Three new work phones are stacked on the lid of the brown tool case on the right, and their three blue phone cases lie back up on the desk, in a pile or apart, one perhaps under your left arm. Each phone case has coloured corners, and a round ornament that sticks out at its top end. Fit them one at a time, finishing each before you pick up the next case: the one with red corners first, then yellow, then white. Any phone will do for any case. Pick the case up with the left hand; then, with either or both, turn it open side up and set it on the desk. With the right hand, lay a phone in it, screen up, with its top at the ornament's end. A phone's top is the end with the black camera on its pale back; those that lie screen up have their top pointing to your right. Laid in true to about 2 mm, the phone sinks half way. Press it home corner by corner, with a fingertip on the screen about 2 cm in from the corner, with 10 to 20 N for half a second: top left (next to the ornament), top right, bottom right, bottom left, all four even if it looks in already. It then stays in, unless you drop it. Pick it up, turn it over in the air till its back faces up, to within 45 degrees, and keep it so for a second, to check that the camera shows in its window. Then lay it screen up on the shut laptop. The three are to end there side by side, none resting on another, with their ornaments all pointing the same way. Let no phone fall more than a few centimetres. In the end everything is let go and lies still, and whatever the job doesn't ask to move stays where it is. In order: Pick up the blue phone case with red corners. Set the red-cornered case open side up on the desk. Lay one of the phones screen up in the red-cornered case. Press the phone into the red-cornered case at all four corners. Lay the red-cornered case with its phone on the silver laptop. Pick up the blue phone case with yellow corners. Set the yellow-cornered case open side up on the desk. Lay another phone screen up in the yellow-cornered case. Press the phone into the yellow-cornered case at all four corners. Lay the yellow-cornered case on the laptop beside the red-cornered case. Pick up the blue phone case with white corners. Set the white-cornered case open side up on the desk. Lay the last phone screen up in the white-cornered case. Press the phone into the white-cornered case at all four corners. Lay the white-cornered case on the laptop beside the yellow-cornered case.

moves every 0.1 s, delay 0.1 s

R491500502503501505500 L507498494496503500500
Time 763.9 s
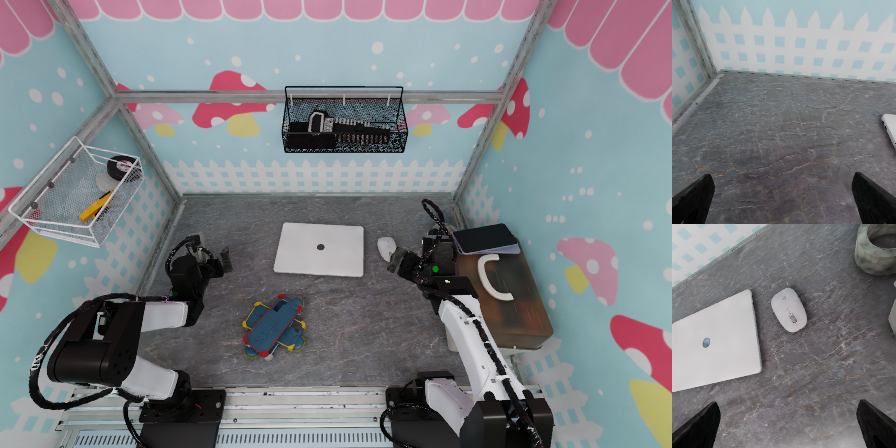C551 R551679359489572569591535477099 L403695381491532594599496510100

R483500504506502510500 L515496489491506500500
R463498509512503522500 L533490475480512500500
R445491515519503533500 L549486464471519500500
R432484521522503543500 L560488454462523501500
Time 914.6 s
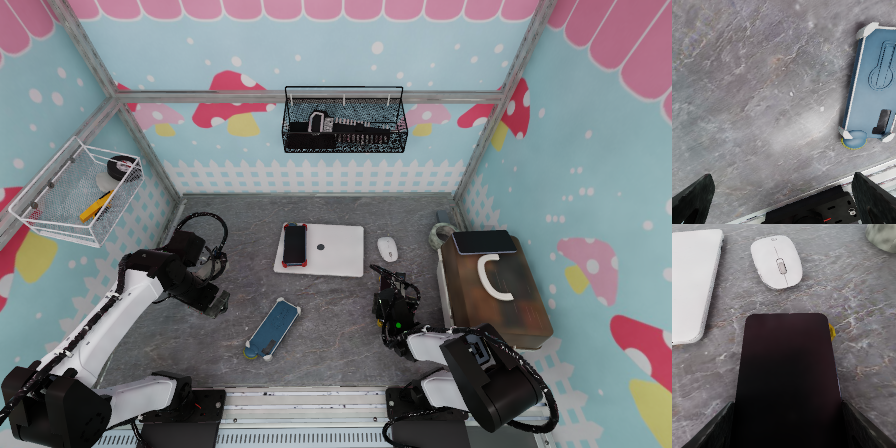C551 R545715353509560579599502488075 L418688333508599514590499457099

R502504494496499498490
R502500493496499498490
R501496493496499498490
R500491494497499498490
R498488498
R497485503
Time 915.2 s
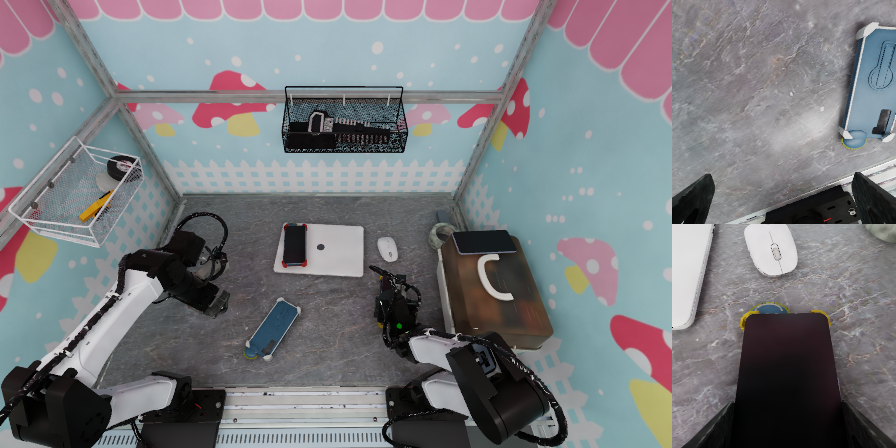C551 R546716349510565576599499488075 L418688333508599514590499457099

R496487506
R496488508503500501490
R495489509504500501490
R495490509504500501490
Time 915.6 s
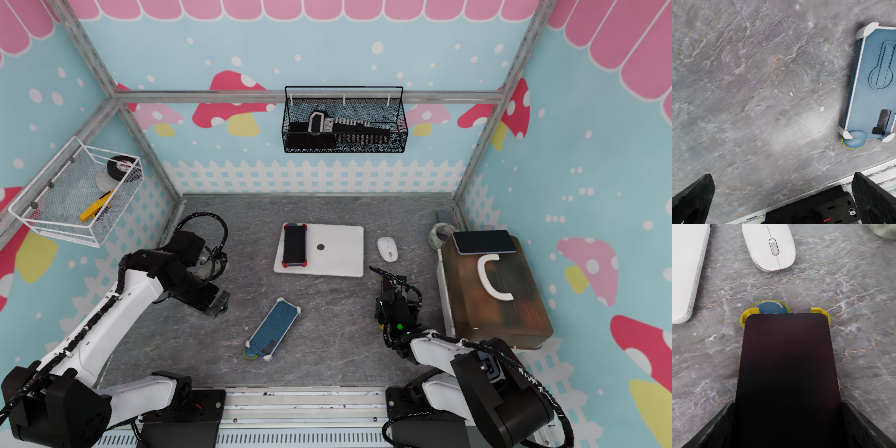C551 R546716349510565575599498488075 L418688333508599514590499457099

R496492509504500501490
R496493509504500501490
R496494508503500501490
R496494507503500501490
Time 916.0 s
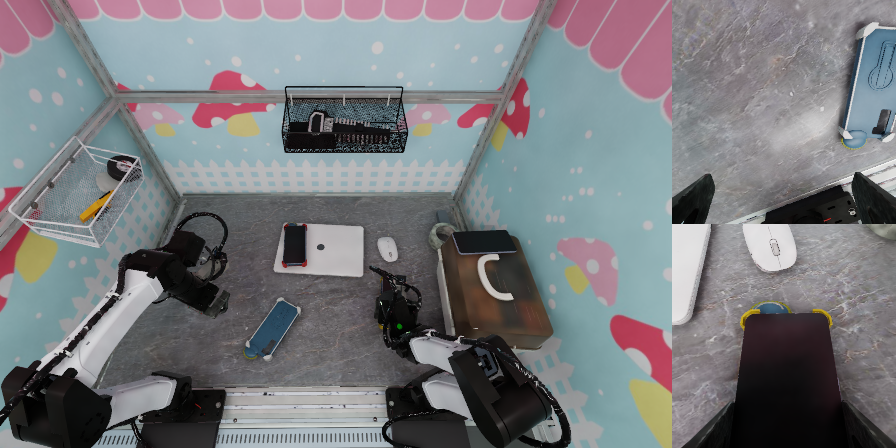C551 R546717349510565575599498488075 L418688333508599514590499457099

R496493507504500502490
R497493507504500501490
R497493507503500501490
R497493506503500501490
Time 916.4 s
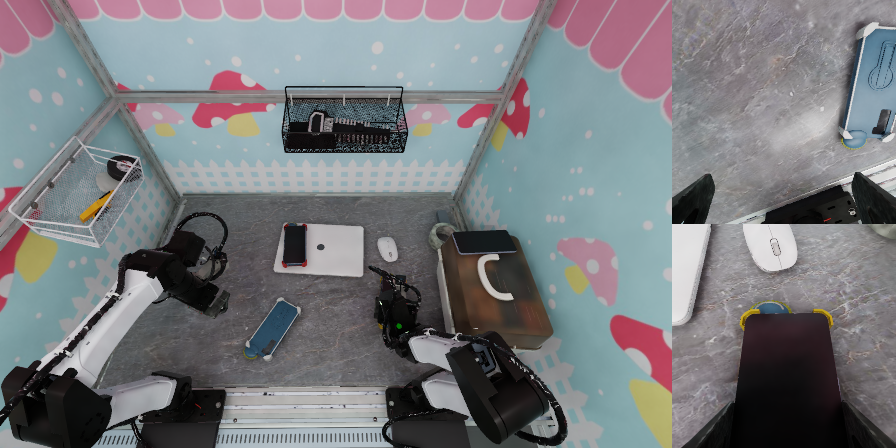C551 R546717350510565575599498488075 L418688333508599514590499457099

R497493506503500501490
R497492506503500501490
R497493505503500501490
R497493505503500501490
R498493505503500501490
R498493505503500501490
R498493505
R498493505
R498493505
R498494505
R499495504
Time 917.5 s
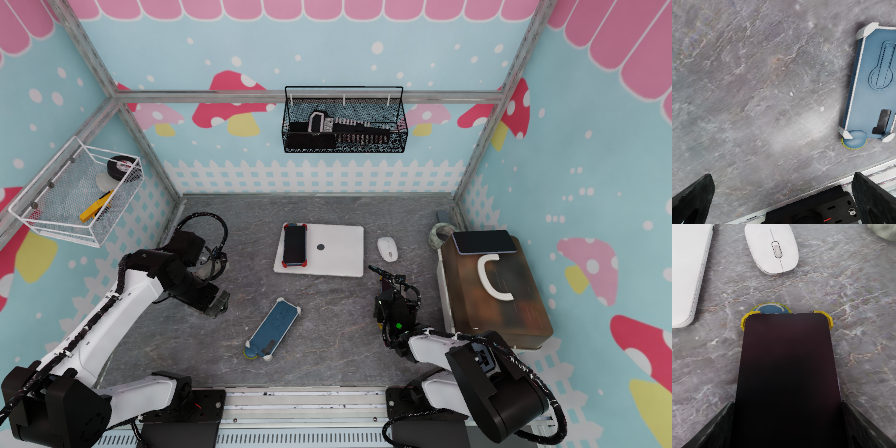C551 R546716350510564576599499488075 L418688333508599514590499457099

R499496502
R500498501
hold
hold
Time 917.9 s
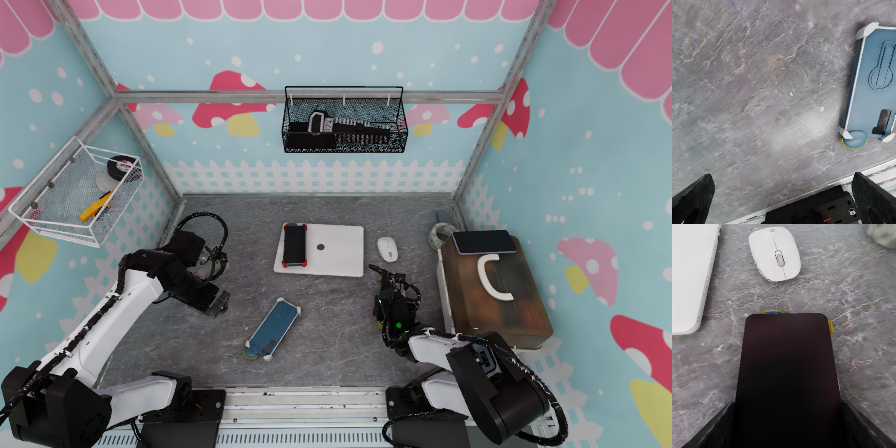C551 R545715351509563577599500488075 L418688333508599514590499457099

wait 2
R501499498
R501497497
R502497496
R502501495498501500490
R502506495497501499490
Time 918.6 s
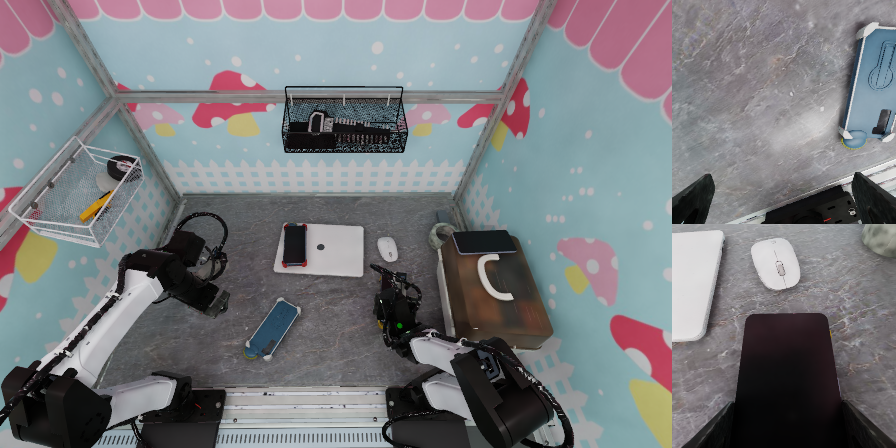C551 R545713351509561579599501488075 L418688333508599514590499457099

R502509495497501499490
R502509495497501499490
R502510496497501499490
R502509496
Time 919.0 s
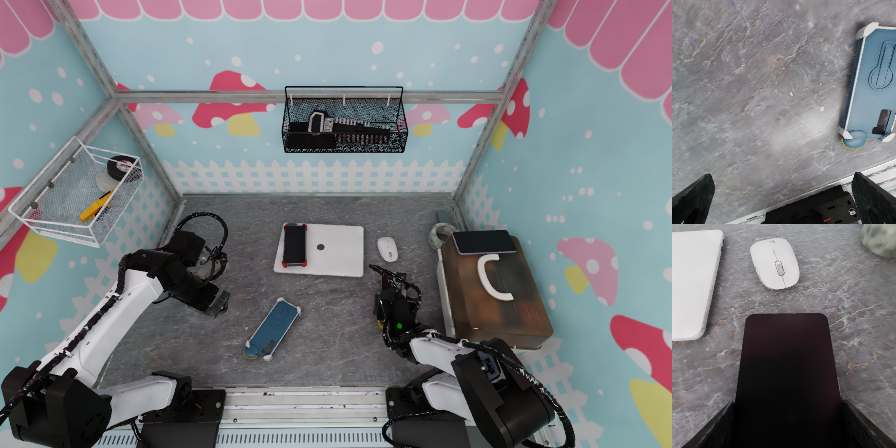C551 R545714351510561578599500488075 L418688333508599514590499457099

R501508496
R501507496
R501507496
R502507496
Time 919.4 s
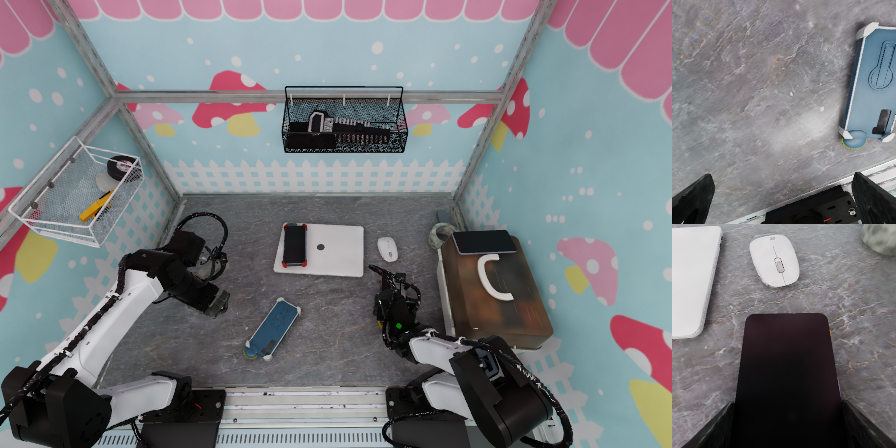C551 R545714351510562578599499488075 L418688333508599514590499457099

R502506497
R502504497
R502504497
R502503497
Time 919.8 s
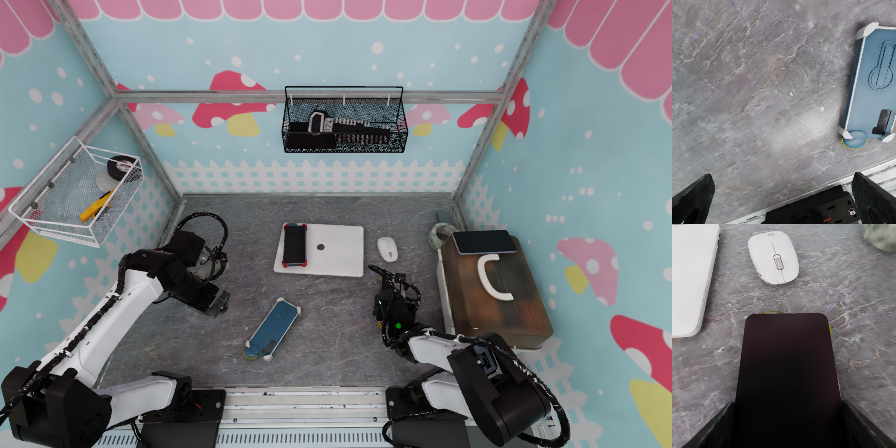C551 R545715351510562578599500487075 L418688333508599514590499457099

R501503497
R501502498
hold
hold
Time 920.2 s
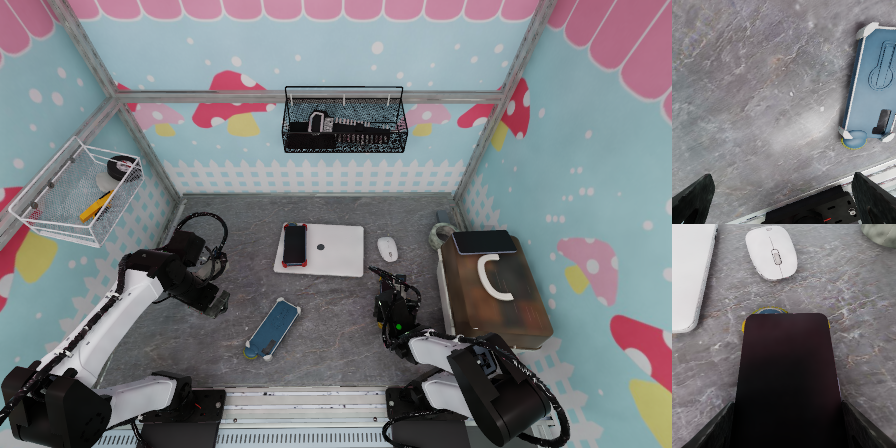C551 R546716350511563577599499487075 L418688333508599514590499457099

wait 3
R500501501
R500502500
R499502501
R499503500
R500503500
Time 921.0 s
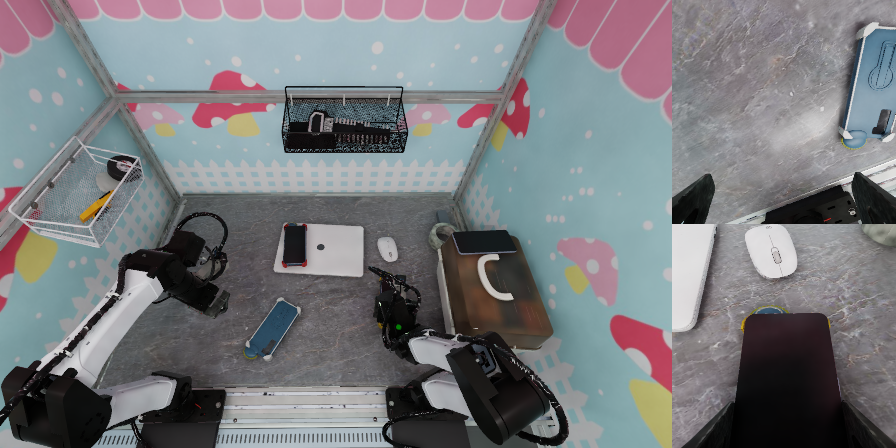C551 R546716350511563577599499487075 L418688333508599514590499457099

R500503500
R500503500
R500504500
R500504500
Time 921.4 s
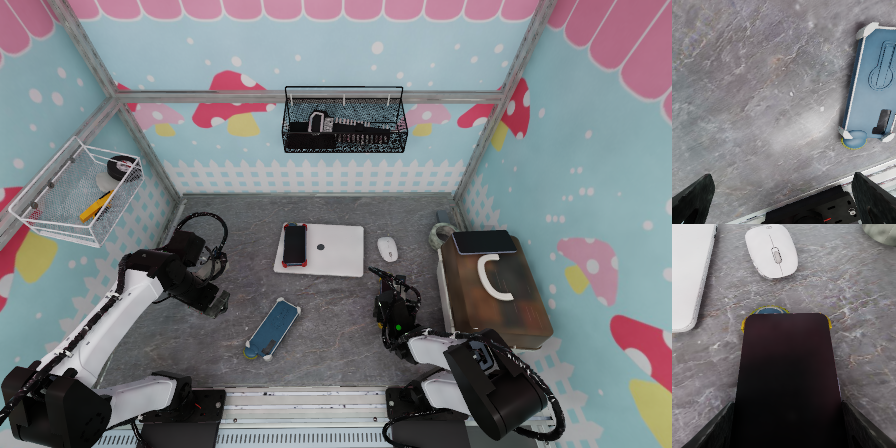C551 R545716350510562578599500487075 L418688333508599514590499457100

R500504499
R500503499
R500503498
R500503498
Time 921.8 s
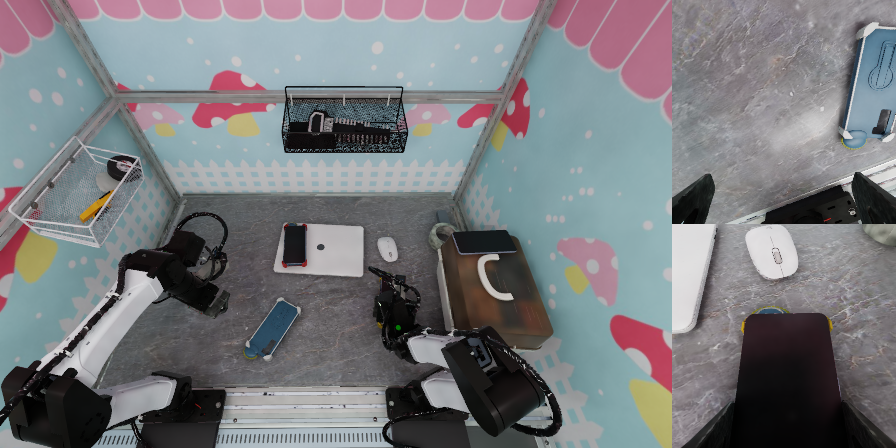C551 R545717351510562578599500487075 L418688333508599514590499457100

R500503498
R500503498
R501503498
R500503498
R500502499
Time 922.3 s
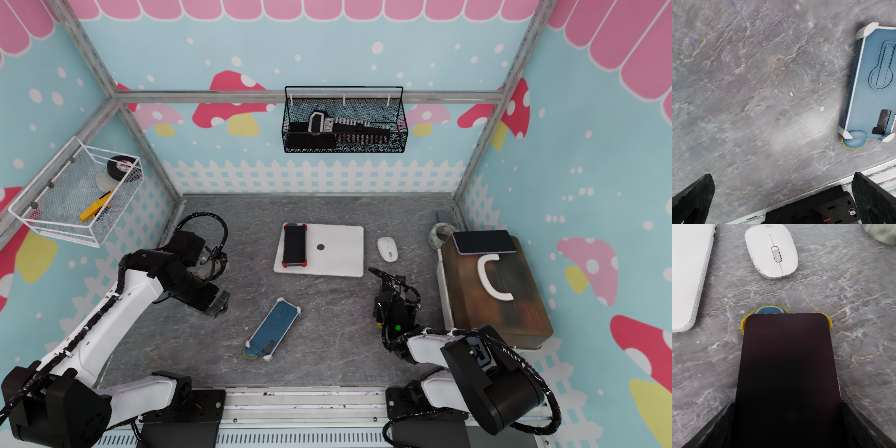C551 R545717350511562578599499487075 L418688333508599514590499457100

hold
hold
R500501499499499500514
R500501499499499500514
R500501499499499500510
